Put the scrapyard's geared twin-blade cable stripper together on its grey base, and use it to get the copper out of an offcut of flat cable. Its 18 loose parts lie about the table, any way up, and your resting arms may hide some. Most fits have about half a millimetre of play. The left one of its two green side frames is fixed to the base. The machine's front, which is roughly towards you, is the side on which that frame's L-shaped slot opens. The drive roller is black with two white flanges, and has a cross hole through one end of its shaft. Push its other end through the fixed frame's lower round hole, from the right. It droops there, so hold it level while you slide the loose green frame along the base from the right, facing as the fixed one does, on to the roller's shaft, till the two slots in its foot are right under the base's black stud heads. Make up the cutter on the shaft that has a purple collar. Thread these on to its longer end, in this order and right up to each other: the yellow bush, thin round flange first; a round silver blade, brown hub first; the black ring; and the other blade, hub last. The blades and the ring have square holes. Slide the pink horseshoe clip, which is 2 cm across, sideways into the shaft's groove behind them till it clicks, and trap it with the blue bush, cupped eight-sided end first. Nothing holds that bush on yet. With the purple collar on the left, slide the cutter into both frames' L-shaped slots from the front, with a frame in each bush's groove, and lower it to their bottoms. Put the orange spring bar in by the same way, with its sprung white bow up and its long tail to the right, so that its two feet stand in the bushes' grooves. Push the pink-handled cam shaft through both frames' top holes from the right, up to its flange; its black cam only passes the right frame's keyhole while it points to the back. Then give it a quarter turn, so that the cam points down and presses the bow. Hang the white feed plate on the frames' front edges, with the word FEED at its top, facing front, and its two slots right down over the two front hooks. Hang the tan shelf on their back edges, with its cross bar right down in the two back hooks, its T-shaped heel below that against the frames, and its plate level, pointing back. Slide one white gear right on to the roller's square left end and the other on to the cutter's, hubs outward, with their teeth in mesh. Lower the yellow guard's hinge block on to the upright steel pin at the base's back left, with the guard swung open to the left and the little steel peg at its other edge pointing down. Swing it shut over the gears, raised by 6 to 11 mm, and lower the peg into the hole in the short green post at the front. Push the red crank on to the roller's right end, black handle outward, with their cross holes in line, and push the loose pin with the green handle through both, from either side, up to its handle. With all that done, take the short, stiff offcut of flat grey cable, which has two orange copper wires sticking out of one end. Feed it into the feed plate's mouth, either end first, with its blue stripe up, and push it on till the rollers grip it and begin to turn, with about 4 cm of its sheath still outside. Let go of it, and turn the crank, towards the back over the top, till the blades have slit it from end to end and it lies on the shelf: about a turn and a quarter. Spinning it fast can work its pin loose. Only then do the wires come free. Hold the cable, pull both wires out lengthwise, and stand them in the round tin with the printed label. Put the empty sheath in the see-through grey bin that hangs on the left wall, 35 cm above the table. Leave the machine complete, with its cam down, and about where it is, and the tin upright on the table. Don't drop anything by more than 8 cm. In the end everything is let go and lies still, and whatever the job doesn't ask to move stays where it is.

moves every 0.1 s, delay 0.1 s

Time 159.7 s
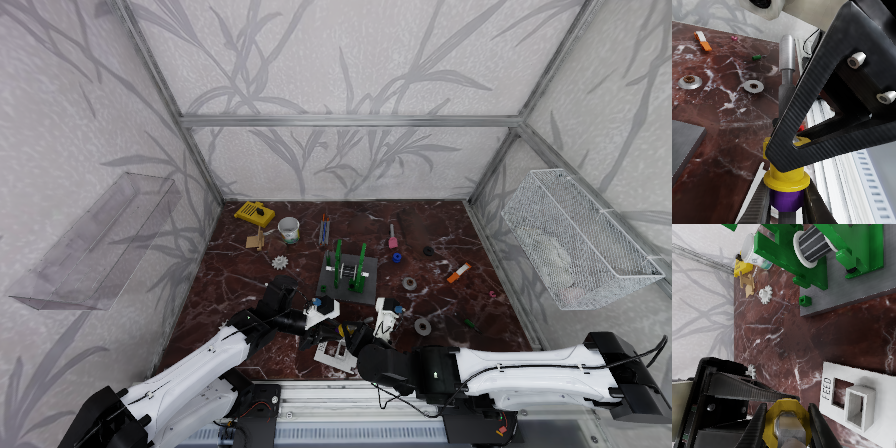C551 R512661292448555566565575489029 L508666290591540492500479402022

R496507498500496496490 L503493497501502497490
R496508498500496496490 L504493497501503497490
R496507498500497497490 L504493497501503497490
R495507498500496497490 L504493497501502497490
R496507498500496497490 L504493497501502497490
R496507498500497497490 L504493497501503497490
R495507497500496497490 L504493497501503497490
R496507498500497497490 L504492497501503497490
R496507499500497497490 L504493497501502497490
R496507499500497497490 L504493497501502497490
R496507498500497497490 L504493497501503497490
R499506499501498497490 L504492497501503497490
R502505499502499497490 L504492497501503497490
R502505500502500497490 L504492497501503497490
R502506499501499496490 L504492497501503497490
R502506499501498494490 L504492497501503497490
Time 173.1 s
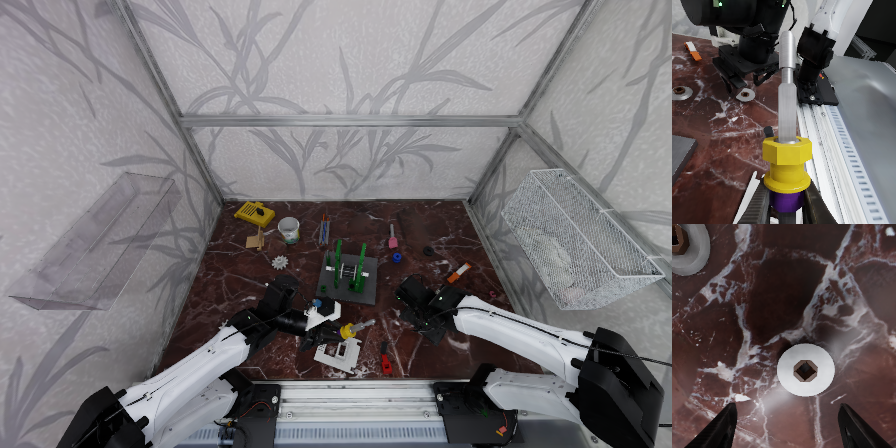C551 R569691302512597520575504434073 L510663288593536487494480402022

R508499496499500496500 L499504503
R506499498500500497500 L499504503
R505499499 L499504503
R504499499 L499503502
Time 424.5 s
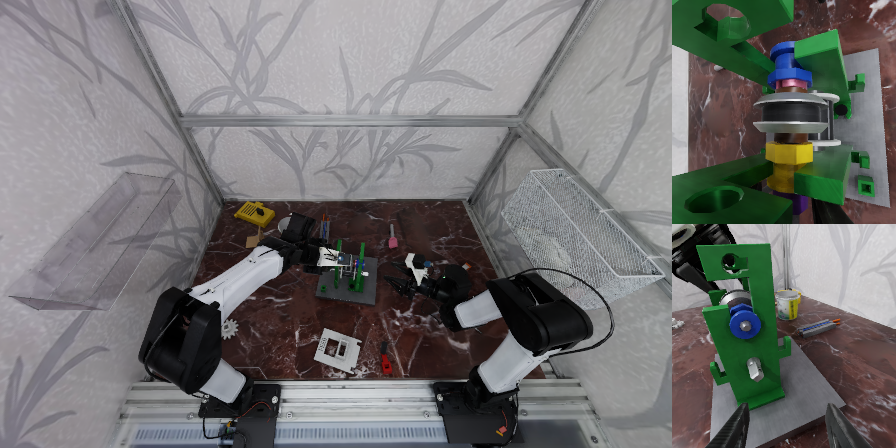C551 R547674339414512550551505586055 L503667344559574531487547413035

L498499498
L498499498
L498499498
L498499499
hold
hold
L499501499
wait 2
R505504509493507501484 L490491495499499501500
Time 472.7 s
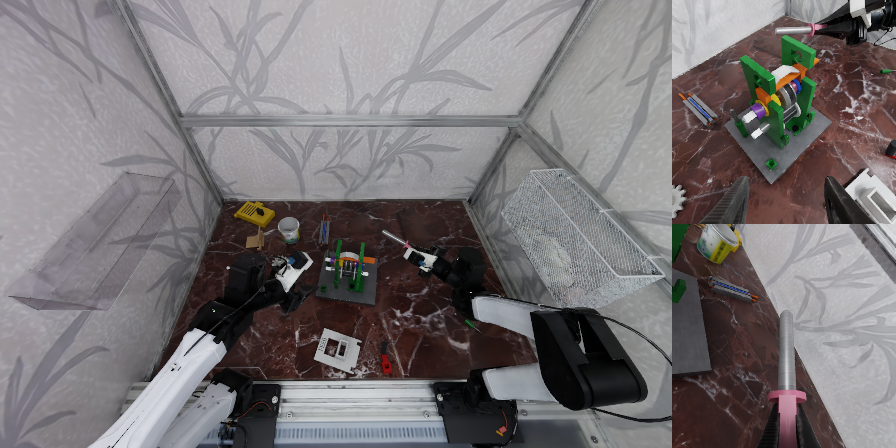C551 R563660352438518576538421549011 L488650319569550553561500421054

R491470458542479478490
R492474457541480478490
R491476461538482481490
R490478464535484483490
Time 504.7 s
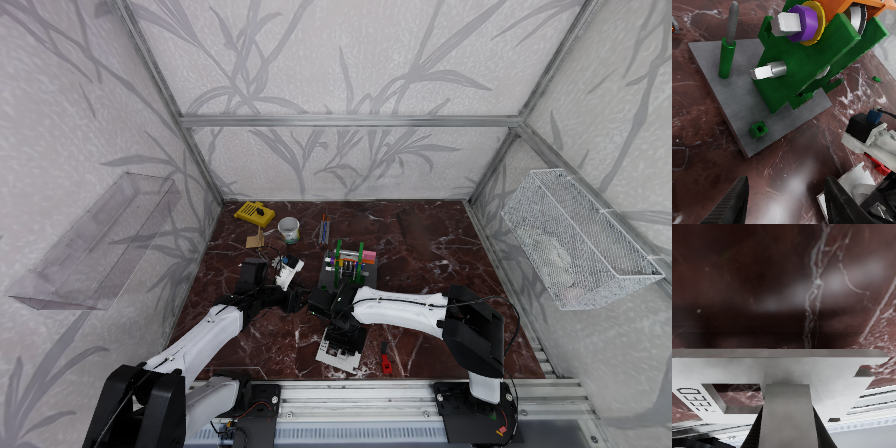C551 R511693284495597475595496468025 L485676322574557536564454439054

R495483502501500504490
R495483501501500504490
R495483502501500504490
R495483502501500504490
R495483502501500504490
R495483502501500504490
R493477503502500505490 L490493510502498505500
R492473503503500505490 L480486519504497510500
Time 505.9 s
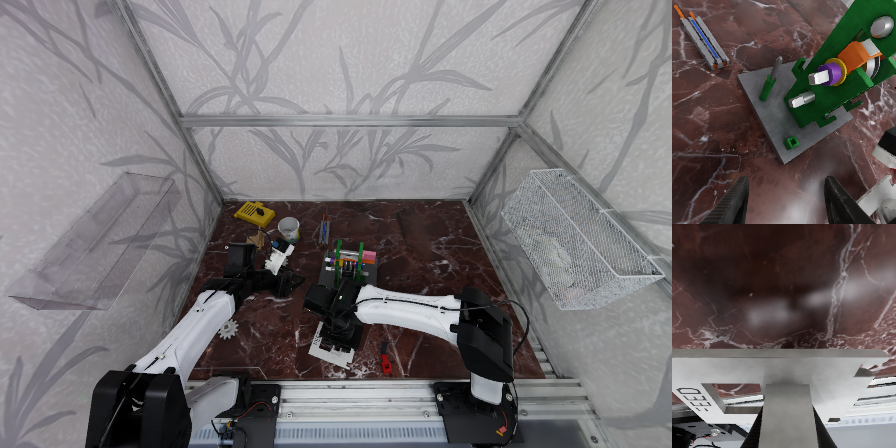C551 R503687287486598486594509467025 L473663334562562547574472439054

R442487540531509526490 L445476497499503530500
R445488544533511527490 L448479489496504529500
R452490549535512526490 L458485482494505524500
R455489551537513526490 L465488480493505521500
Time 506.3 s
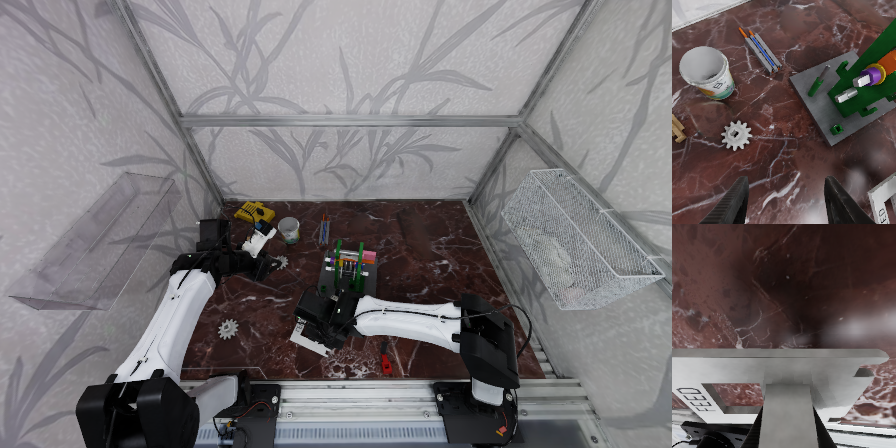C551 R489688297465592519586539468025 L455652336543575550579495439054

R461481551537514526490 L479496482493505514500
R466474550537516527490 L489501485494504509500
R474467547536518528490 L496504489495503506500
R481463544535520529490 L497502493496502504500
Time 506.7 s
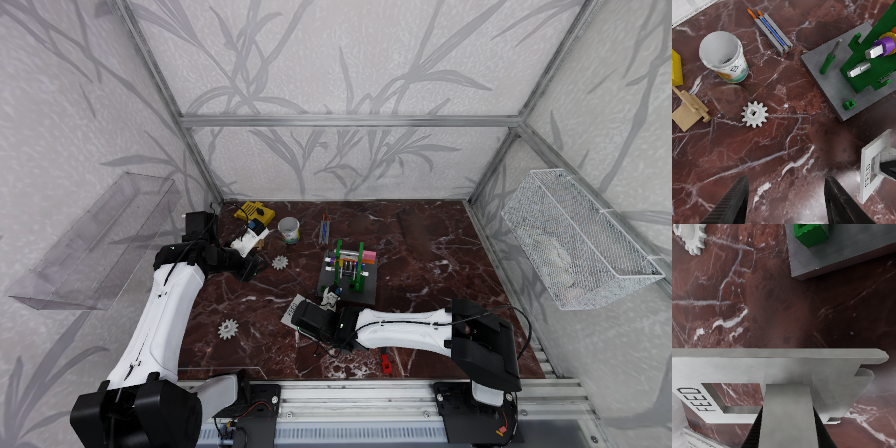C551 R484687306455576546576560474025 L452651333539580546578499437054

R490458539533522530490 L497500496498501503500
R497453536532524531490 L497499497498501503500
R508450531530526532490 L497498498499501503500
R517448526528527534490 L497498498499501503500
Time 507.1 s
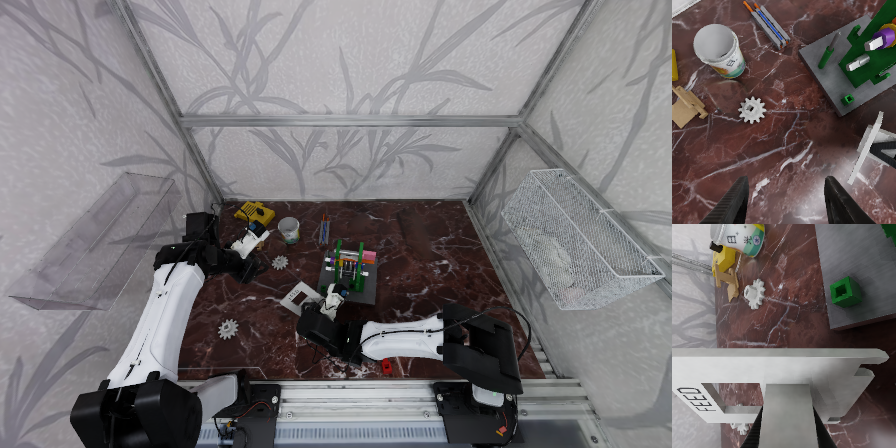C551 R484680315453546576555582484025 L452652333539581545577498437054

R528450520525529534490 L497498499
R536451516523530535490 L497498499
R545454511520531536490 L497498499
R552459506517531536490 L497498498
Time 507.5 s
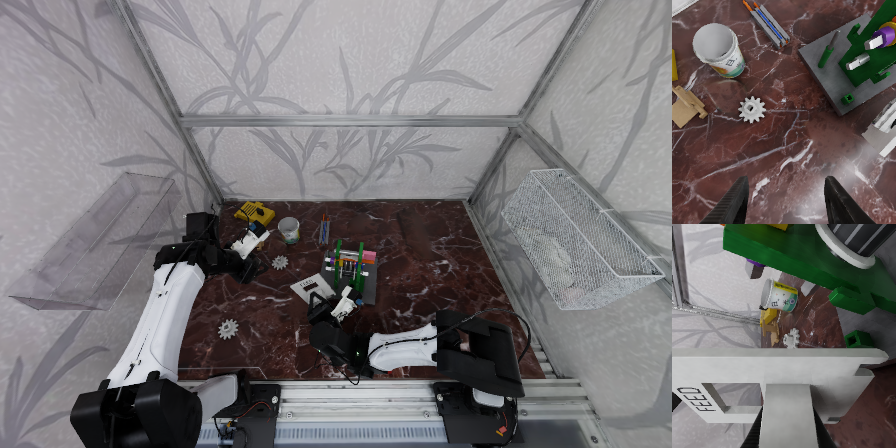C551 R494671318466518593529595492025 L452652333538581545577498436054

R552467504513528533490 L497498499
R549473503510525530490 L498498499
R538480509507518523490 L498498499
R527486514505512517490 L498497499
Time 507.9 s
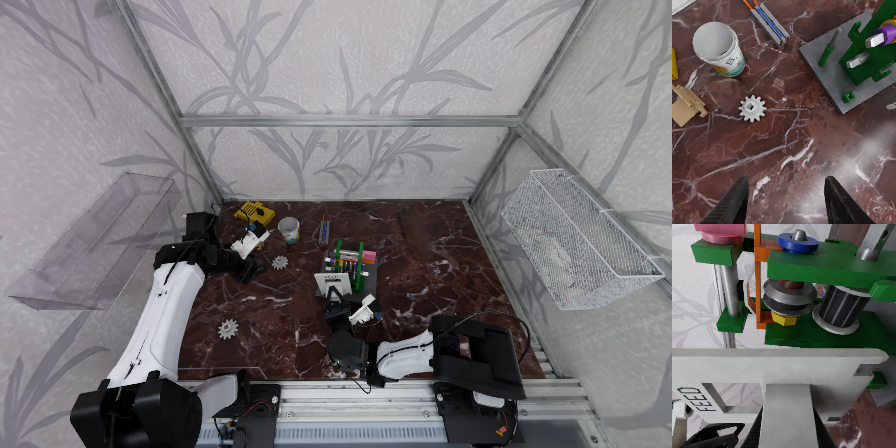C551 R505665319483504599508600498025 L451652333538581544577499436054

R518492519503507511490 L499497499
R513496523502504507490 L499497499
R510499518501503504490 L499498499
R504501510501500503490 L499498499
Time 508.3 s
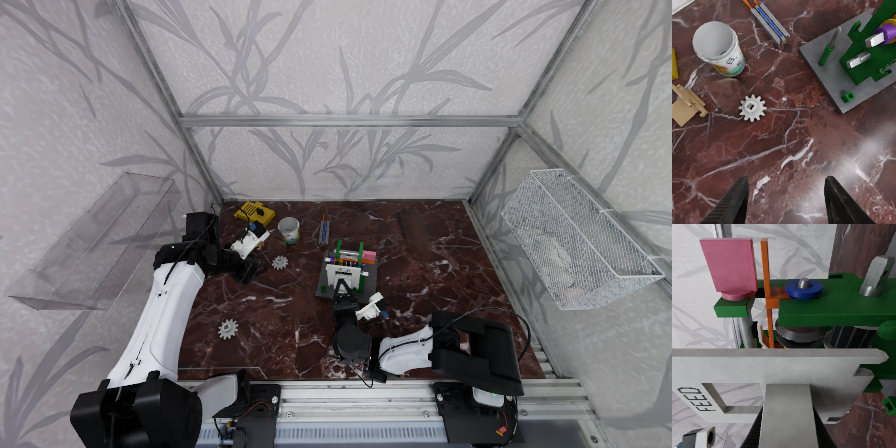C551 R509663324490501600501600499025 L451652332538581544577499436054

R501501503501499503490 L499497499
R500501502501499503490 L499498499
R501501502501499503490 L499498499
R501501502501499503490 L499497500
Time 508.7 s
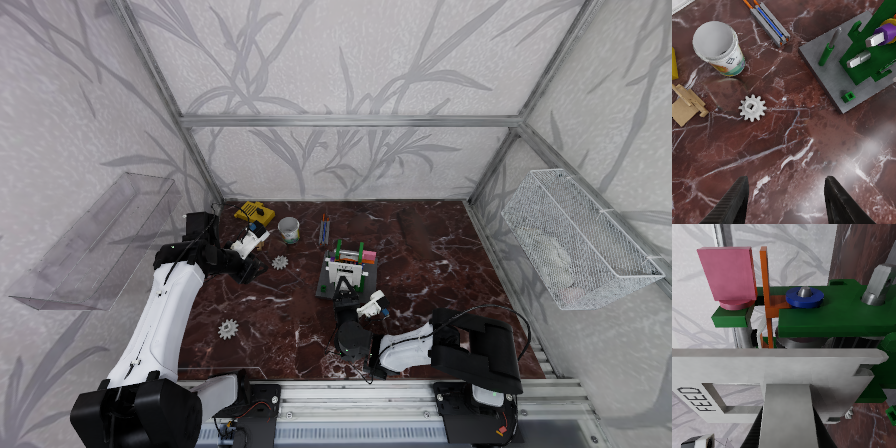C551 R509663325490501599500600499025 L451652332538581544577499436054

R501501502501499503490 L499498499
R501501502 L499498500
R501501502 L499498499
R501502502 L499498499
R502503502 L499498500
R501502502 L499498499
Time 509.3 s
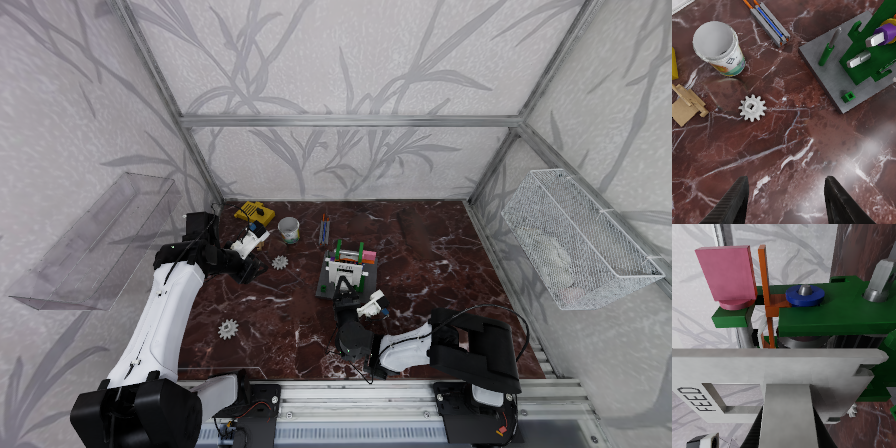C551 R509663325489500599498600500025 L451652332538581544577499436054

R501501501 L499498499
L499497499
R501502501 L499498499
R501502501 L499497499
R501502501 L499498499
R501502501 L499498500
R501502501 L499498500
R501502501 L499497500
R501502501 L499497499
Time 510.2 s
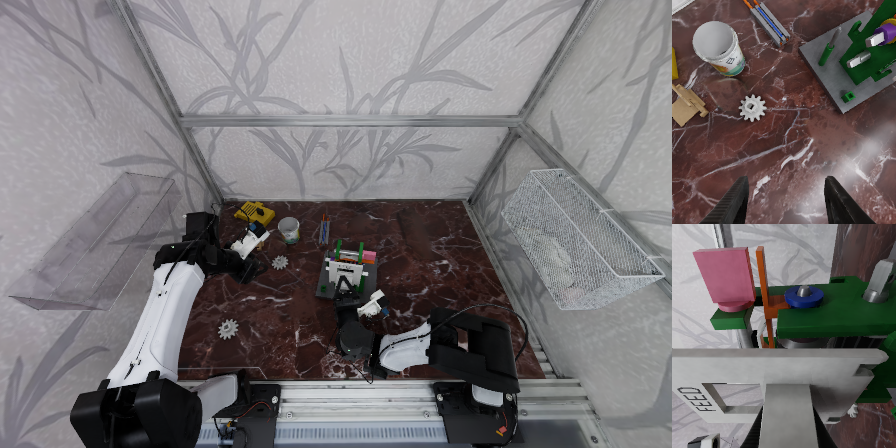C551 R509663325489500599497600500025 L451652332538581544577499436054

L499497500
L499498499
L499498499
L499498499
R502500501500501499490 L499498499
R505500502499501498490 L499498499
R506501504 L499497500
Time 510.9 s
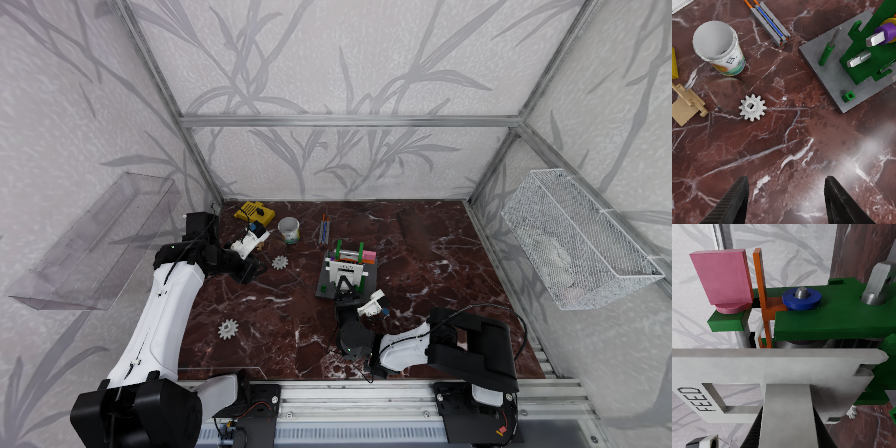C551 R510663325489500599498600500025 L451652332537582544577499436054

R506500505 L499498500
R503498506
R501497506
R501496506
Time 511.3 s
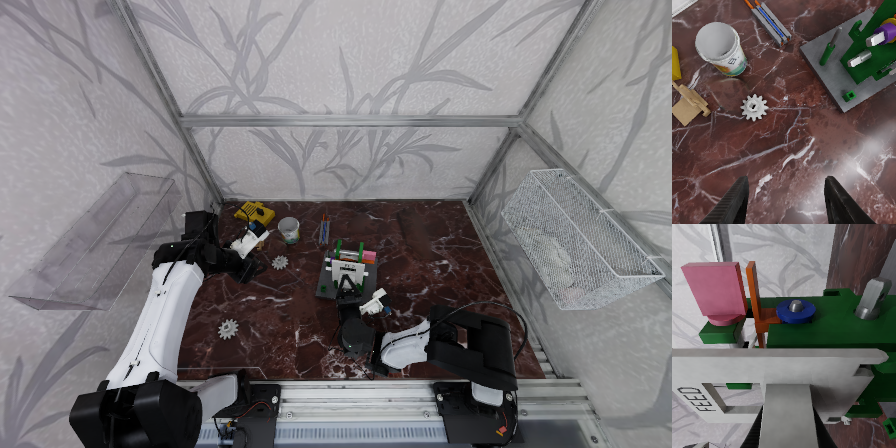C551 R512664328490501600500600499025 L451651332537582544577500436054

R500497506
R500497504
R499497502
R498496500
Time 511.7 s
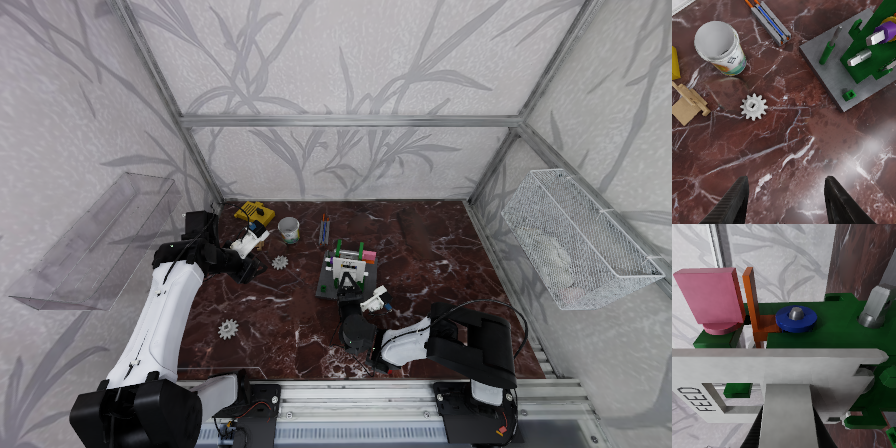C551 R512665329490501600500600499025 L451651332537582544577500436054

R499496500
R499496500
R499496500
R499497500
R499497500
R499497500
R499496500
R499496500
R499496500
R499496500
R499496500
R499496500
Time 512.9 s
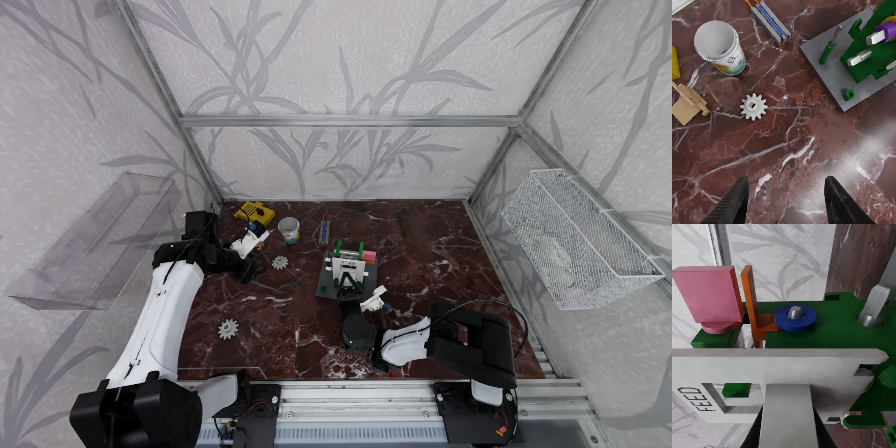C551 R512665329490501599501600499025 L451651332537582544577500436054

R499495500
R499495500
R499495500
R499495500
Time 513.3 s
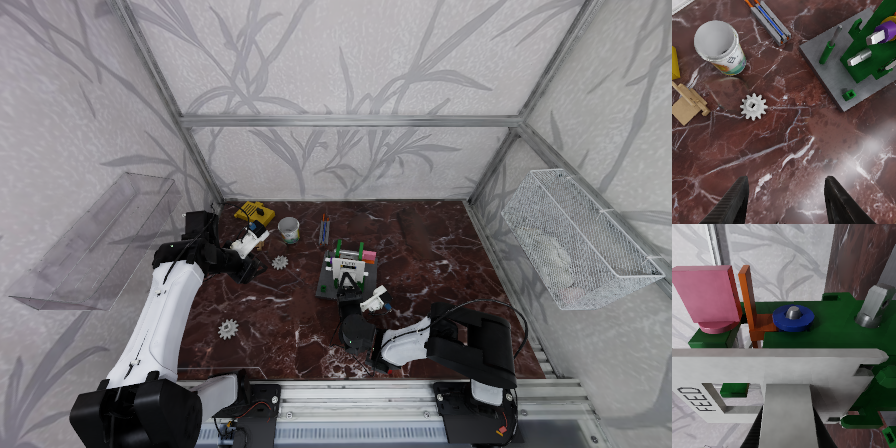C551 R512665329490501599500600499025 L451651332537582544577500436054

R499495500
R499495500
R499495500
R499495500
R499495500
R499495500
R500496500
R500496500
R500497500
R500497500
R500497500
R500497500
R500497500
R500497500
R500497500
R500499501
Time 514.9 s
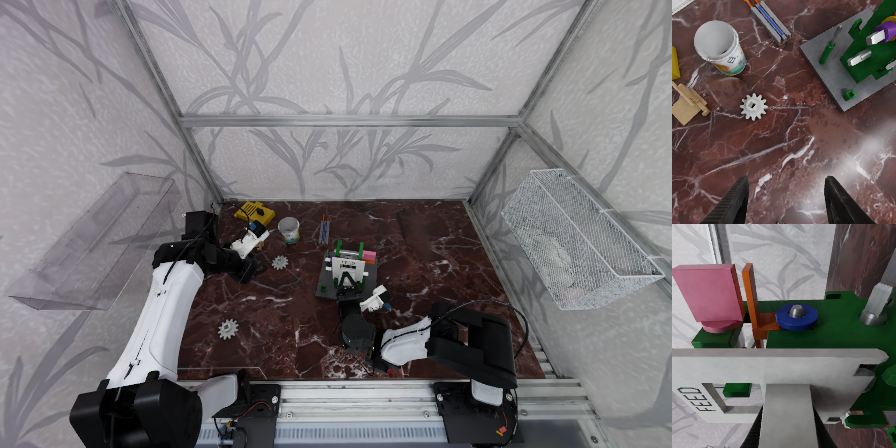C551 R512664329490501599500600499025 L451651332537582544577500436054

R500501501
R500504502
R500505503
R500507502
R500510502
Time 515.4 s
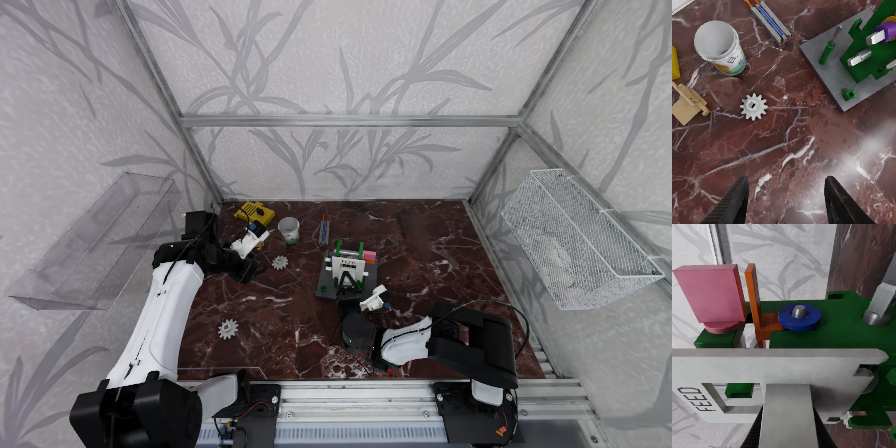C551 R512664329490501600499600499025 L451651332537582544577500436054

R500512501
R500515501
R500518501
R500518501
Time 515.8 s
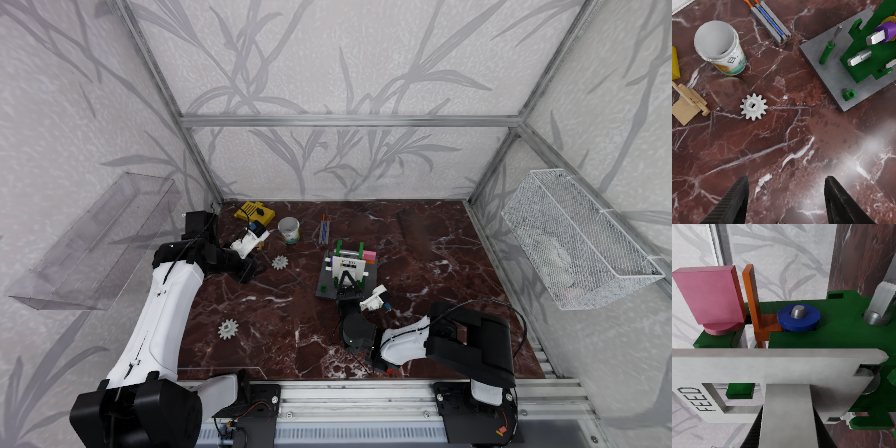C551 R512665329490500600498600500025 L451651332537582544577500436054

R500518501
R501517501
R501515500
R501513500
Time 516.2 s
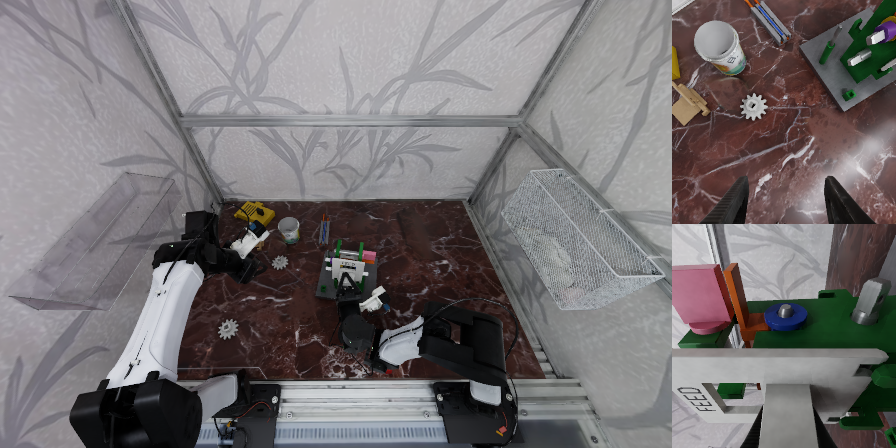C551 R511666330490500600498600500025 L451651332537582544577500436054

R501513500
R501513500
R501513500
R501513500
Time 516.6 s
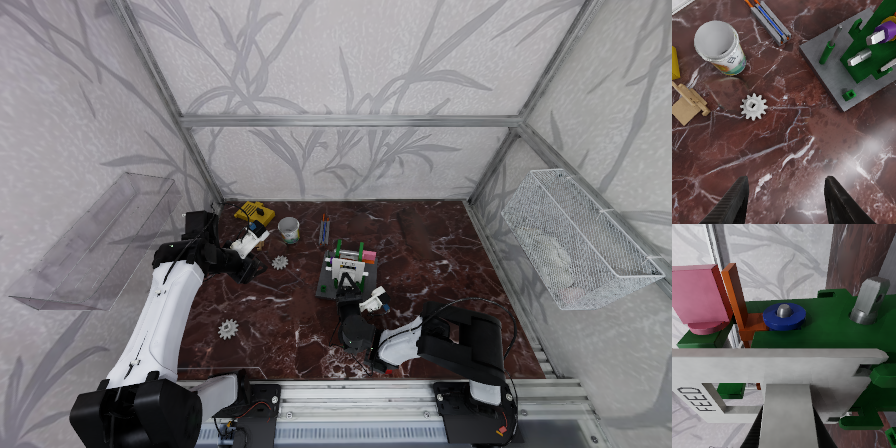C551 R511666330490500600497600500025 L451651332537582544577500436054

R501513500
R501513500
R501513500
R501513500
R501511500
R501508500
R501504500
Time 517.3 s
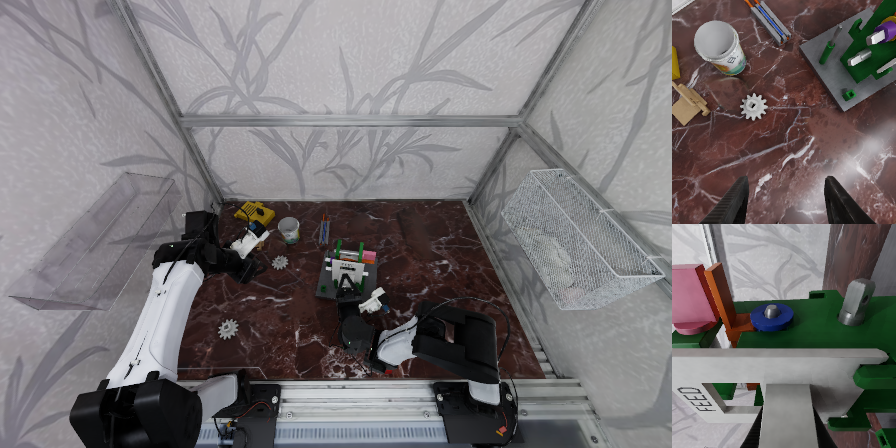C551 R511669330490501600499600499025 L451651332537582544577500436054

R501502500
R502501500
R502501500
R501502500
R501502500
R501501500
R502501500
R502501500
R501502500
R501502500
R502502499
R503502499
R503503499
R503504499
R502504500
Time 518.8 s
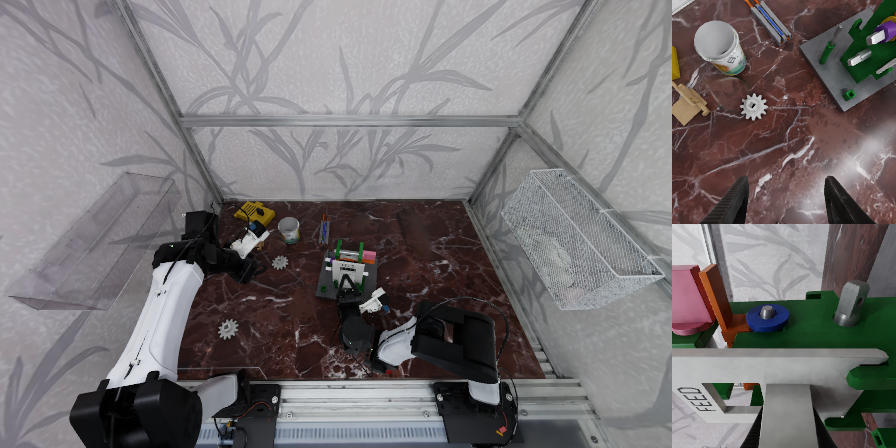C551 R512669330490500599498600499025 L451651332537582544577500436054

R502505500
R501506500
R501507500
R501506500
